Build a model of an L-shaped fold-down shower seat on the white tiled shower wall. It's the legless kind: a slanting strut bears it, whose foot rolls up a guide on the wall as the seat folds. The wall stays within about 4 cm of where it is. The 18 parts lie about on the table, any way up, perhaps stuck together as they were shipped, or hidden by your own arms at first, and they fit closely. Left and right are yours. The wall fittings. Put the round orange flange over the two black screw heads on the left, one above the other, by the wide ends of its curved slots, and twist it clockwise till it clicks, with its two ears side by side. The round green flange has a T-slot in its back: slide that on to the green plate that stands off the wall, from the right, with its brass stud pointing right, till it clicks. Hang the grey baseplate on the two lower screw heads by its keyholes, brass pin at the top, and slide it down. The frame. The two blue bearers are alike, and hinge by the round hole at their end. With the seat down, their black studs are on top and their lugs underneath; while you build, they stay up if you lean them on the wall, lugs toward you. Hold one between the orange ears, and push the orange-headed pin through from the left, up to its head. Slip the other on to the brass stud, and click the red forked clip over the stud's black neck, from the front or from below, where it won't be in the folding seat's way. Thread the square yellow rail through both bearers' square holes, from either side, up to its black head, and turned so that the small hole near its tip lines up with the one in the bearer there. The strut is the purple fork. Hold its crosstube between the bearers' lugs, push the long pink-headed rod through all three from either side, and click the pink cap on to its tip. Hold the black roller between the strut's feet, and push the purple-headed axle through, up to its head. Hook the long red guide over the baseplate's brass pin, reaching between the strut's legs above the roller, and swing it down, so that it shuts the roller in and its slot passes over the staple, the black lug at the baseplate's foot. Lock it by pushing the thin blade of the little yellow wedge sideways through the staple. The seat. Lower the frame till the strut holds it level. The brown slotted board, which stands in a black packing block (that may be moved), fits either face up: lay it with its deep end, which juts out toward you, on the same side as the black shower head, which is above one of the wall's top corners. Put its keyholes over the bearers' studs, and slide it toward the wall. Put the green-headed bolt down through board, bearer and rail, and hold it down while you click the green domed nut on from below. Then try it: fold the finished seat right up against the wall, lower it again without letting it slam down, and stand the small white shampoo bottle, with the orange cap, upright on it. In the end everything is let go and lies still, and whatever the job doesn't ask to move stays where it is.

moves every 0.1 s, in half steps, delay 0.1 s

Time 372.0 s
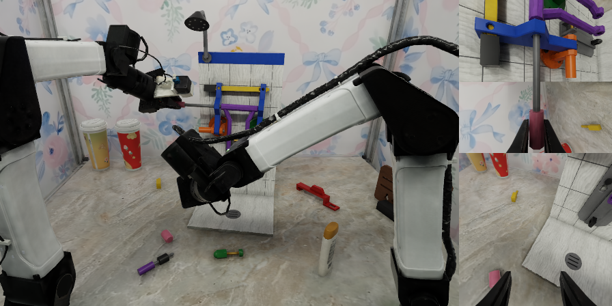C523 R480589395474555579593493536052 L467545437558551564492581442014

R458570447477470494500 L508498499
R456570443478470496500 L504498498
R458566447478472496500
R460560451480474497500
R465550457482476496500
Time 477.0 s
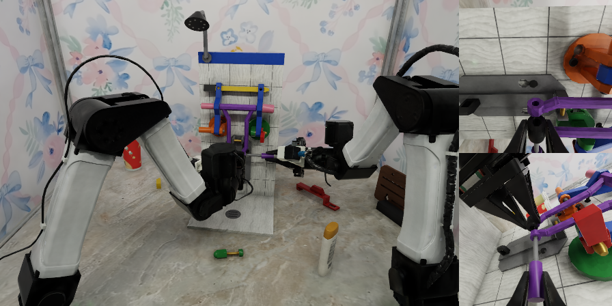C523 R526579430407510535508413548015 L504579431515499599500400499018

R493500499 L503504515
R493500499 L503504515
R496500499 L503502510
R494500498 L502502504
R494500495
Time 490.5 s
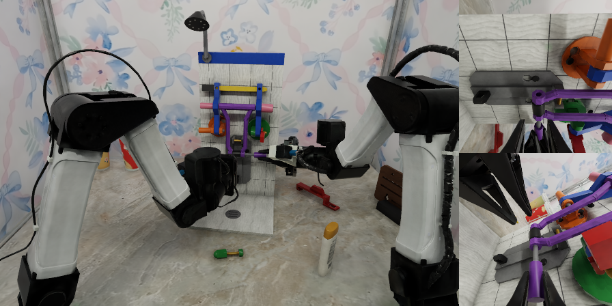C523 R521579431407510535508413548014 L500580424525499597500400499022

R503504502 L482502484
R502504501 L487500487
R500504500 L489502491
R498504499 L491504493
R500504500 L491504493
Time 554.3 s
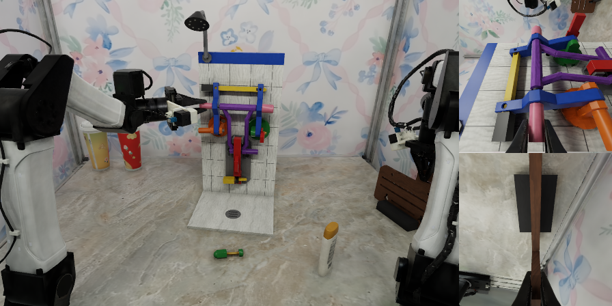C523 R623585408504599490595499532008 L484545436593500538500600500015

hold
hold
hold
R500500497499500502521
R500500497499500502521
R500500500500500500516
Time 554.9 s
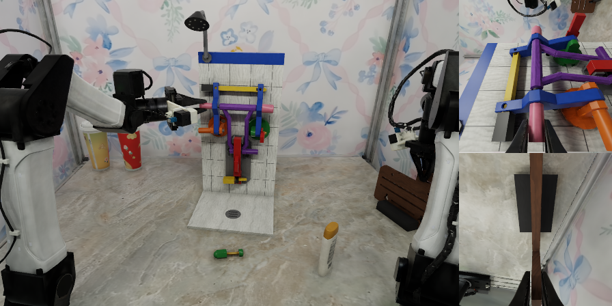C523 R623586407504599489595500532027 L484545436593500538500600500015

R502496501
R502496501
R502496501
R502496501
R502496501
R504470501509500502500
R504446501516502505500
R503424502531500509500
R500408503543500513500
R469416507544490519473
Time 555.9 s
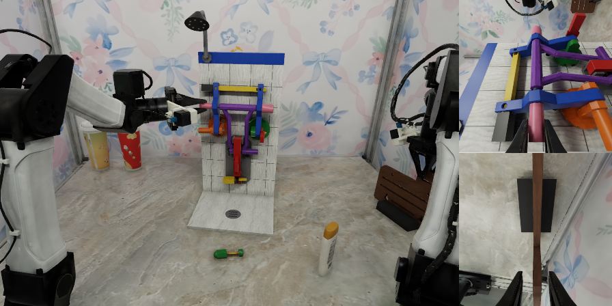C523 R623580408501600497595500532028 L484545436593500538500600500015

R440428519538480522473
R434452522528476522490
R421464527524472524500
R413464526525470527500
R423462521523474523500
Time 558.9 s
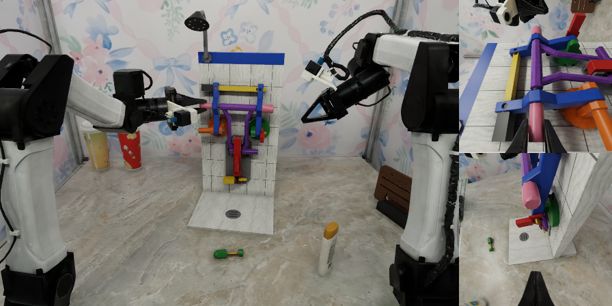C523 R544551425419557514523508597000 L484545436593500538500600500015

R458470518515488520500
R463472514513492516500
R463476514510492513500
R466478514507494513500
R470480515506496512500
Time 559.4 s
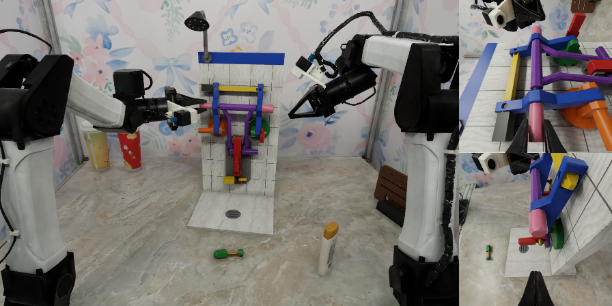C523 R537549426416552512516504599000 L484545436593500538500600500015

R473480515506498512500
R473480515506498512500
R475482513504498511500
R479484511504498511500
R484486510503498510500
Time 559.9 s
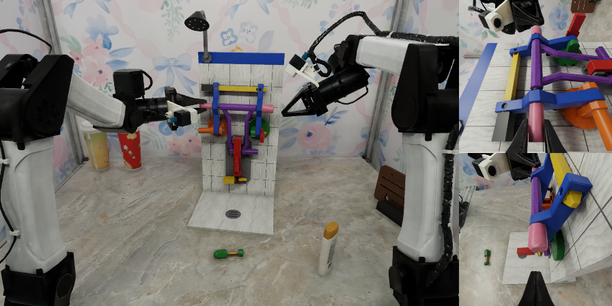C523 R534549428415551512515502599000 L484545436593500538500600500015

R488486509503498510500
R491488508503498510500
R492488507503498510500
R492488507503498510500
R491488505501498508500
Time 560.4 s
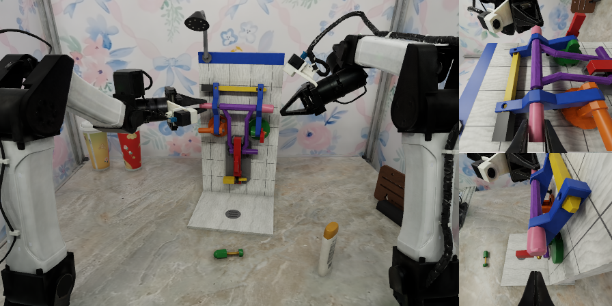C523 R533548428414550512515502599000 L484545436593500538500600500015

R493492505501498506500
R495494503
R498494503
R499492502
R500494500
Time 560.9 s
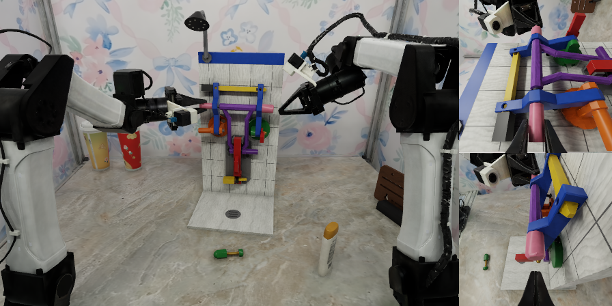C523 R532547429413548511514502599000 L484545436593500538500600500015

hold
hold
hold
R494500501 L500500500500500500490
R489500501 L501500498
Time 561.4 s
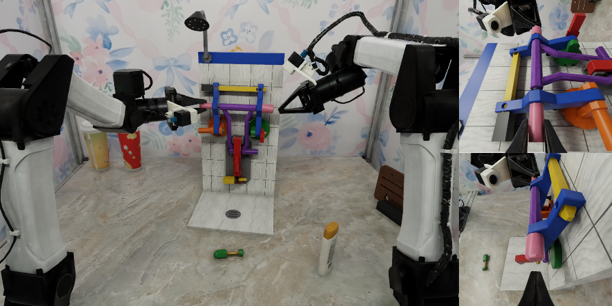C523 R532547429413547511514502599000 L484545436593500538500600500015

R486500502
R489502504
R492502504
R495504503500502500500 L502500497
R495504503 L505500497500502500490
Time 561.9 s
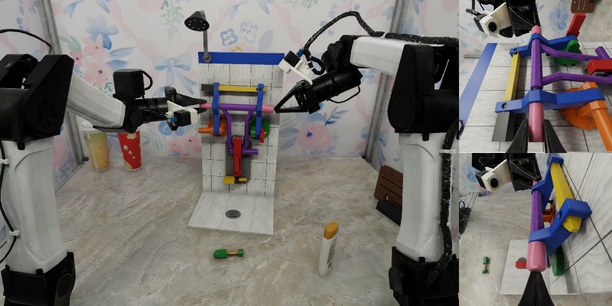C523 R529546429412547511513502599000 L484545436593500538500600500015

R494504501500500500500 L511500493500504500490
R491504498502498501500 L516500490500506500490
R488502499 L517500488500506500490
R487502497502496501500 L520500485500508500490
R485500496502496504500 L525500481500510500490
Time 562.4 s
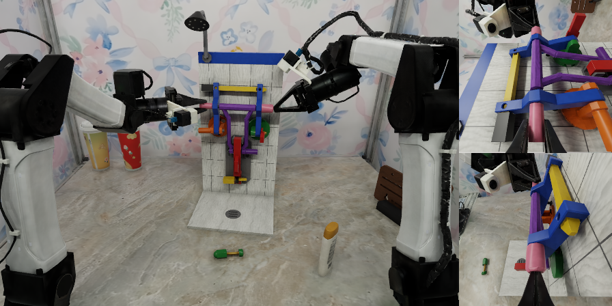C523 R529546429412546511513502599000 L484545436593500538500600500015

R485500496 L524500483500510500490
R484500495502494504500 L524500479500512500490
R482500494502494504500 L528500474500516500490
R482500494502494504500 L528500474500516500490
R482500494502494504500 L528500474500516500490
R482500494502494504500 L528500474500514500490
R482500494502494504500 L528500474500514500490
R482500494502494504500 L528500474500516500490
R482500494502494504500 L528500474500516500490
R482500494502494504500 L528500474500516500490
R482500494502494504500 L528500474500514500490
R482500494502494504500 L528500474500514500490
R482500494502494504500 L528500474500514500490
R482500494502494504500 L528500474500514500490
R491502498500496503509 L518500484500510500509
R500504500500500500500 L506500492500504500500
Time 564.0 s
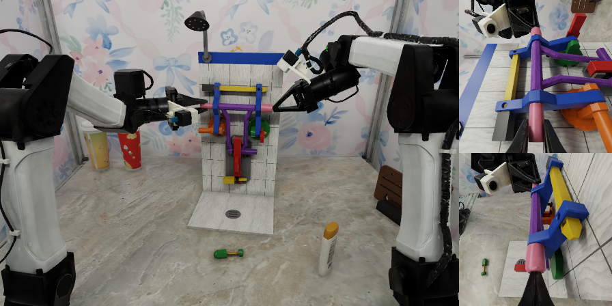C523 R529546429412546511513502599000 L484545436593500538500600500015

R510506500 L500500500500502500500
R519508502500502497500 L495500503500498500500
R544500496 L495500503
R567494492 L495500503
R588502488492510491538 L496500502
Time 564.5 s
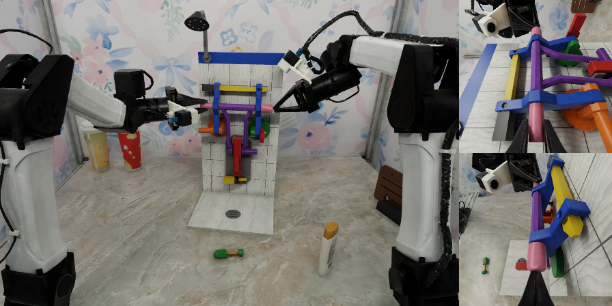C523 R532545429412547512513501599000 L484545436593500538500600500015

R597516480487518484538 L496500502
R568524475484514485520 L496500502
R569530470483518479500
R576532465481522475500
R569526468483520476500
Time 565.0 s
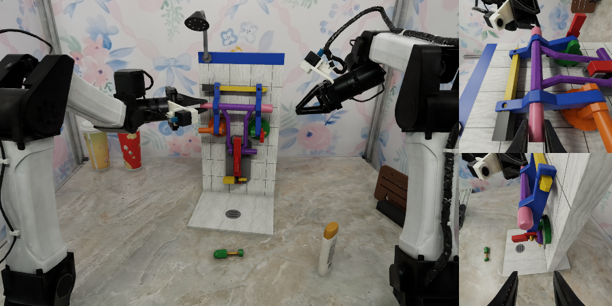C523 R546548428417553517524507597038 L484545436593500538500600500015

R579524468483526474500
R583528466481528472500
R573528466481524475500
R580528466480526474500
R584532464477528471500
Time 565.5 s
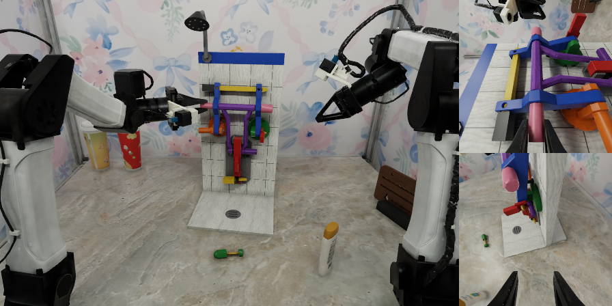C523 R559552426427564523539511592038 L484545436593500538500600500015

R573530466480524474500
R578530462478526473500
R582532460477528471500
R572528463479524476500
R579530461477528474500
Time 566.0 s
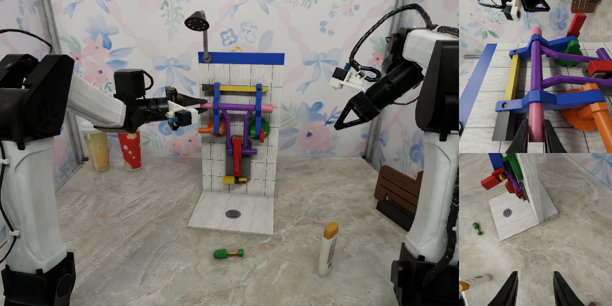C523 R573557423440576526554514583038 L484545436593500538500600500015

R583530459477528471500
R572526460479524476500
R579526458478526473500
R583530456477528471500
R572526457479526476500
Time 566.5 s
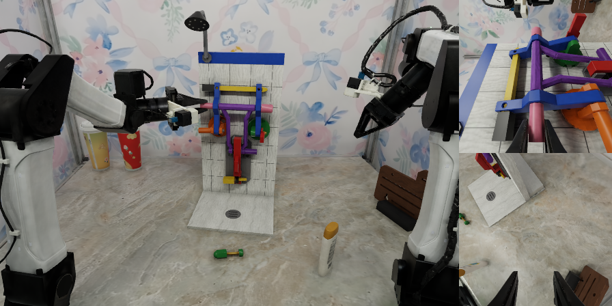C523 R585562421454585526567514573038 L484545436593500538500600500015

R579526455477528474500
R584526454475528473500
R572522457479524476500
R579526458477526474500
R585530457475528473500
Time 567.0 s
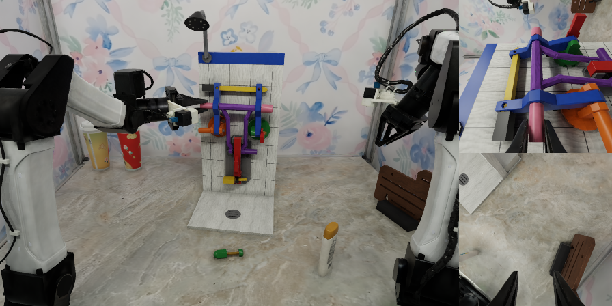C523 R598565417469592523579511560038 L484545436593500538500600500015

R574528461477526477500
R579532461476528476500
R574534464474526477500
R576538465474526477500
R561532471479520481500
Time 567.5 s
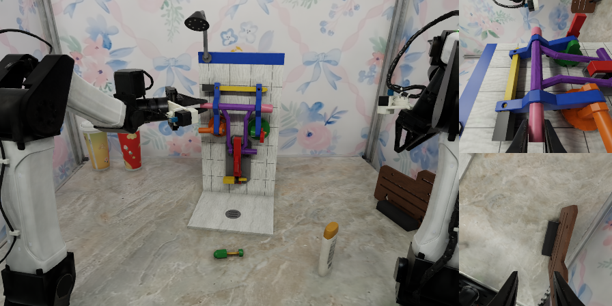C523 R610569413483597518588507547038 L484545436593500538500600500015

R554526474482516484500
R548522474484514485500
R548522474483514486500
R545522475484514488500
R540518478487512487500
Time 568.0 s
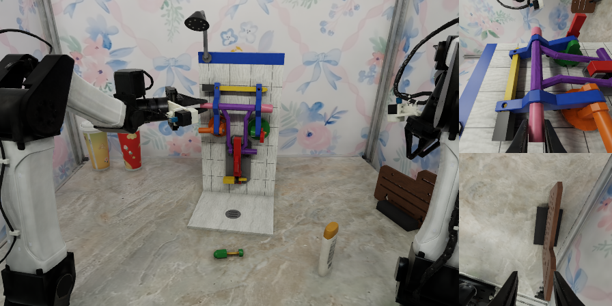C523 R616572411490599513592504540038 L484545436593500538500600500015

R537514478487512487500
R537512478489512489500
R537514478489510489500
R536512480489510489500
R529510482490508490500
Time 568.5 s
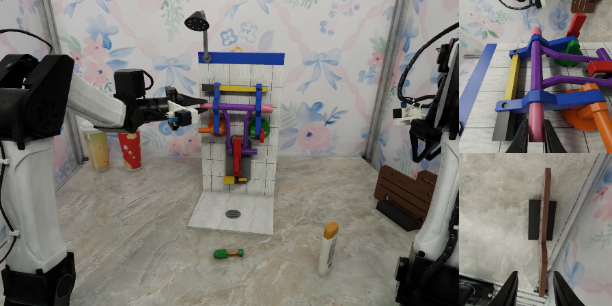C523 R620573410495599510594501535038 L484545436593500538500600500015

R524510483491506493500
R521508483492504494500
R518506484492504494500
R518506484492504494500
R518506484494504495500
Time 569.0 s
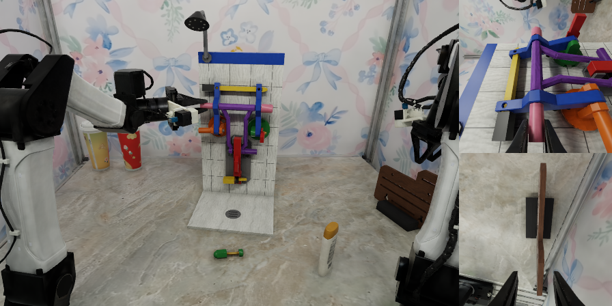C523 R621573410497600509594500534038 L484545436593500538500600500015

R514506486494504495500
R509506489494502498500
R502506494
R498506496
R498502496
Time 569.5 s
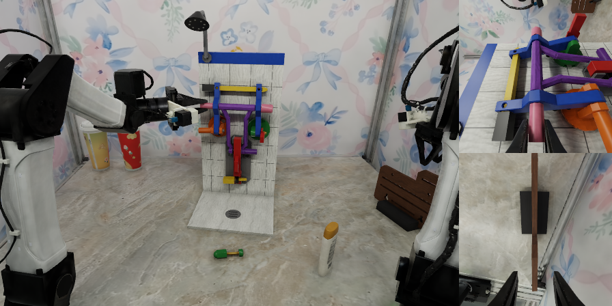C523 R623574409499600507594499533038 L484545436593500538500600500015

R495500496
R495500496
hold
hold
hold
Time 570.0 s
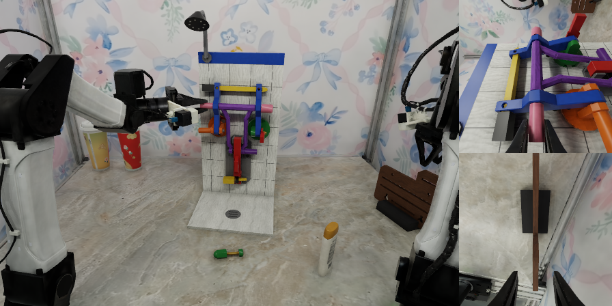C523 R623574408499600506594499533038 L484545436593500538500600500015

R498514499491500498500 L500504480
R498528499482500494500 L500508462
R501542498476500491500 L498516445
R500550500475500490500 L492524435
R498548499481500492500 L492534435
R500546497485500493500 L494542442
R504530501494500495500 L495550448
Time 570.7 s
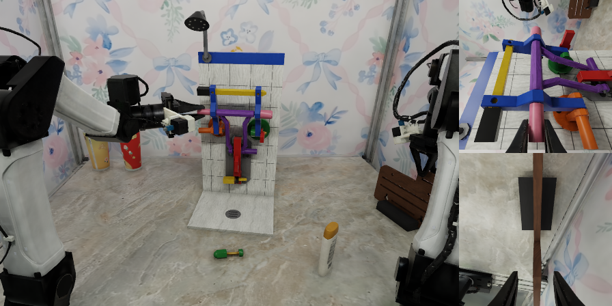C523 R623583407501600491595502532038 L483549426593500538500600501015

R505518507 L496554456
R503508510 L497558465
R501506508 L498558473
R499504507 L498544483
R499504504 L496536492
